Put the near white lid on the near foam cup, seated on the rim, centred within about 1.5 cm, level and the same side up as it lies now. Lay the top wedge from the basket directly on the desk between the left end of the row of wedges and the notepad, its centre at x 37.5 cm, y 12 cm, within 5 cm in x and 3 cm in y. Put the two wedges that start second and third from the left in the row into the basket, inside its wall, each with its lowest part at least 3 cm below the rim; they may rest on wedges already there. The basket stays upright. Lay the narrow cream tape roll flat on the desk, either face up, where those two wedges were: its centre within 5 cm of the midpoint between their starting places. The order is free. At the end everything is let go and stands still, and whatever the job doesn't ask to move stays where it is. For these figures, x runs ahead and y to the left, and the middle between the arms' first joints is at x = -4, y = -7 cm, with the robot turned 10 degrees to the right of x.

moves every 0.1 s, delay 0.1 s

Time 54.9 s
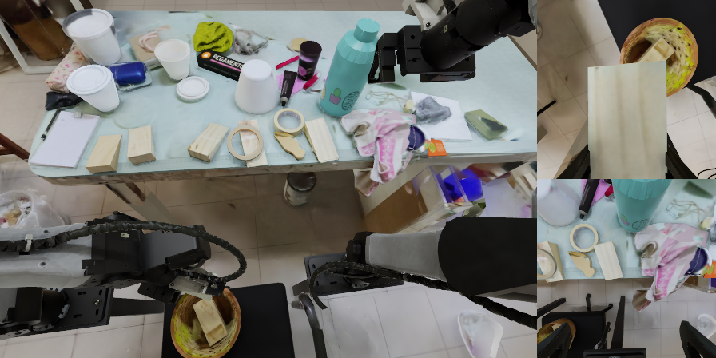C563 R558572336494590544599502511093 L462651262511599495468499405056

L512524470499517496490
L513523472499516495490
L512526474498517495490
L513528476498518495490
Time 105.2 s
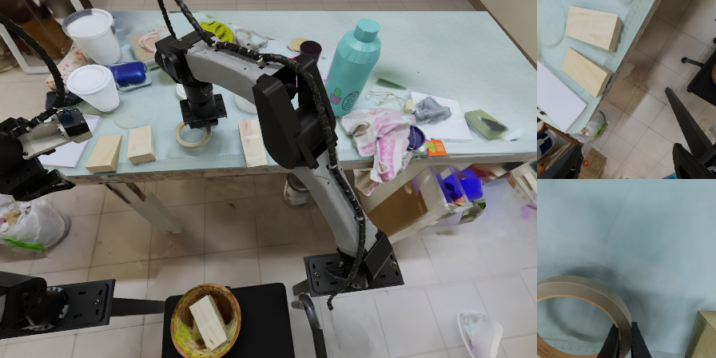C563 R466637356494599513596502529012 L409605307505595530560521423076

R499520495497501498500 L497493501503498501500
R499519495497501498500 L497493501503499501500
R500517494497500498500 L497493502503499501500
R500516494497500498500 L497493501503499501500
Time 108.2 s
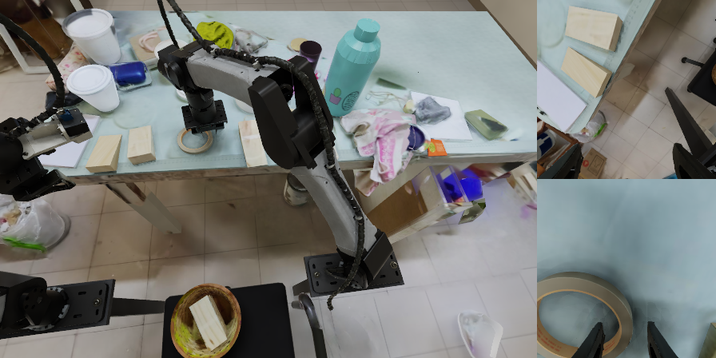C563 R466641356495599512596502529039 L409605307505595530560521423076

R500503497 L497493501503498501500
R500503497 L497493501503499501500
R499491498 L497493501503499501500
R499479498 L497493502503499501500
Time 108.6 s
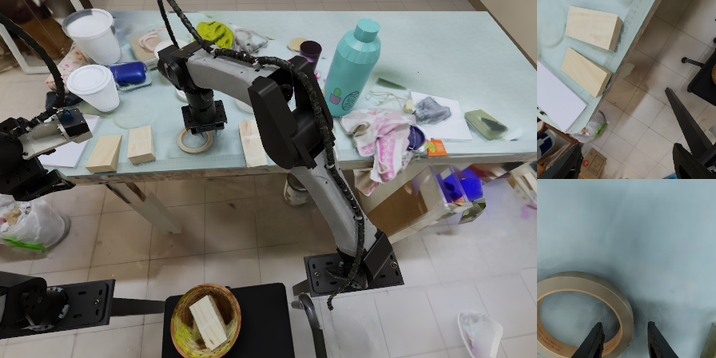C563 R466641356495599511596502529039 L409605307505595530560521423076

R501459496500500499500 L497493501503498501500
R507446491501500498500 L497493501503498501500
R518443479504501498500 L497493501503499501500
R526437471508501499500 L497493501503499501500
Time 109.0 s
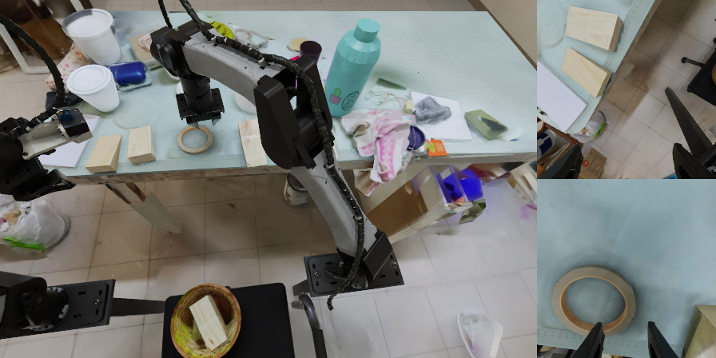C563 R465630356494599512596502529039 L409605307505595530560521423076

R526438472511501501500 L497493502503499501500
R519443482513501503500 L497493501503498501500
R510466495510501503500 L497493501503498501500
R506487501506501500500 L497493502503499501500
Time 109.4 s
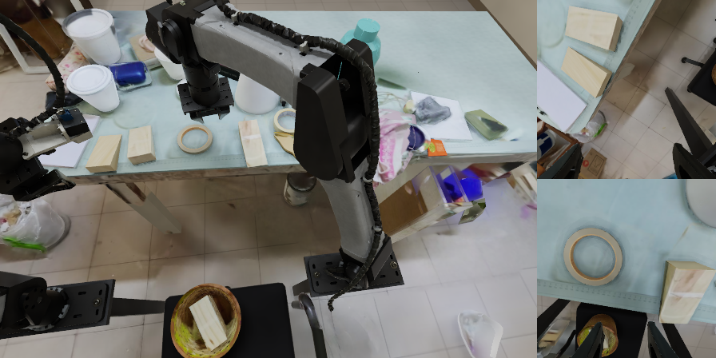C563 R472614347491598520595502530039 L409605307505595530560521423076

R503498503503501499500 L497493502503499501500
R503499502503501498500 L497493501503499501500
R503498502503501498500 L497493501503498501500
R503498502 L497493501503498501500
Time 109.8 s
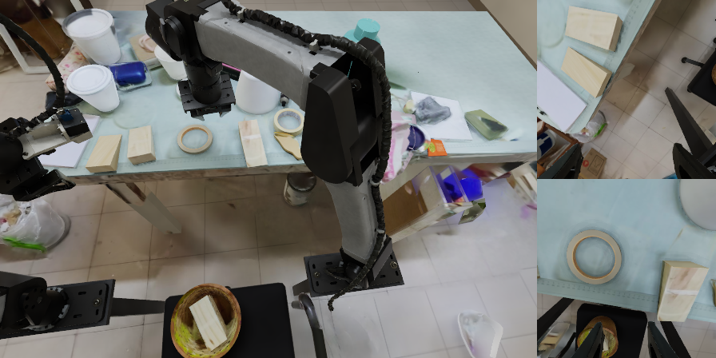C563 R472612347491597522596502530039 L409605307505595530560521423076

R502498502 L497493501503499501500
R502498501 L497493501503499501500
R502498501 L497493501503499501500
R502498501 L497493501503498501500
R502498501 L497493501503498501500
R502498501 L497493502503499501500
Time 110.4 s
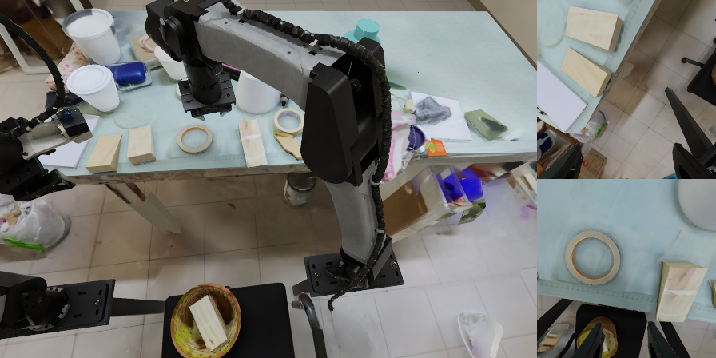C563 R473612347491597522596502529039 L409605307505595530560521423076

R502498501 L497493502503499501500
R501498501 L497493502503499501500
R501498500 L497493501503498501500
R500498500 L497493501503498501500
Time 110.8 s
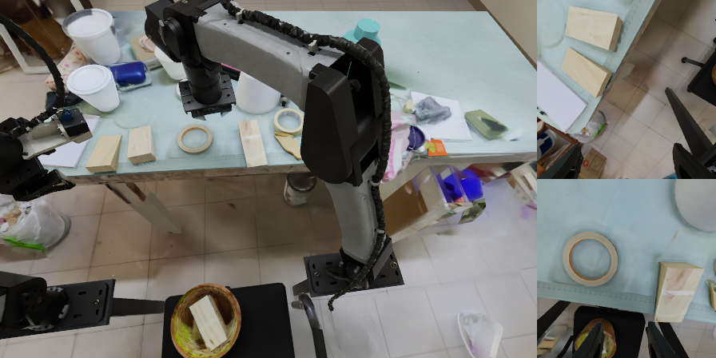C563 R473613348493597524596500529039 L409605307505595530560521423076

R500498500 L497493501503499501500
R500497500 L497493502503499501500
R500497500 L497493501503499501500
R500497500 L497494501503498501500
R500497500 L497493501503498501500
R500497500 L497493502503499501500
R500497500 L497493502503499501500
R500497500 L497493501503499501500
R500497500 L497493501503498501500
R500497500 L497493501503498501500
R500497500 L497493501503499501500
R500497500 L497493501503499501500
R500498500 L497494501503499501500
R500498500 L497493501503498501500
L497493501503498501500
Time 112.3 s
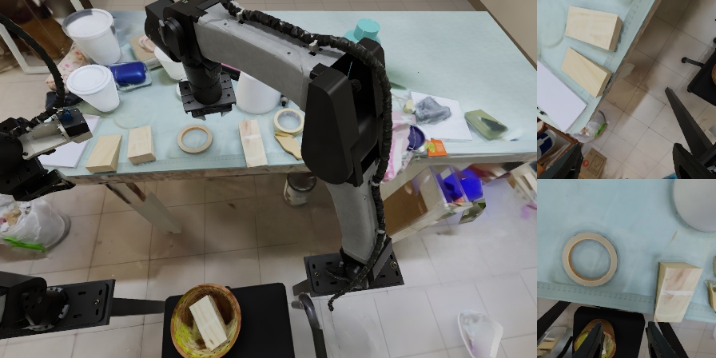C563 R473612347493597524596500529039 L409605307505595530560521423076

L497493502503499501500
L497493501503499501500
L497493501503499501500
L497493501503498501500
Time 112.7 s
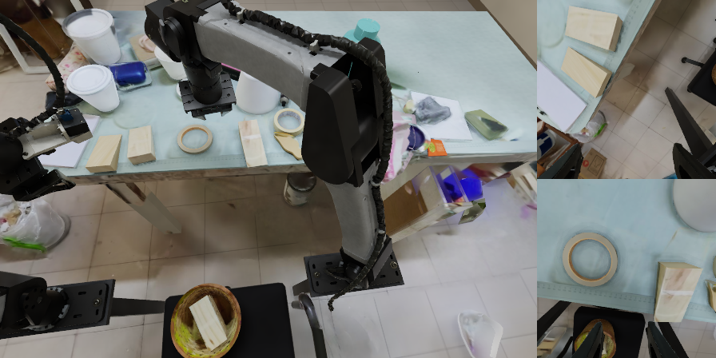C563 R473612347493597524596500529039 L409605307505595530560521423076

done
